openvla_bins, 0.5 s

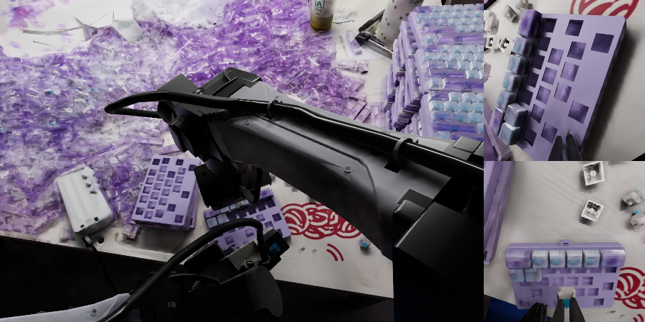R -8 59 534, 8 44 90, 94 -34 9, 3. L -15 154 543, 21 -22 95, 61 79 4, 2. Camera 571, -7 -50 -86

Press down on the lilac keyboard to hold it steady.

127 137 137 127 130 128 0 128 128 128 129 128 128 5
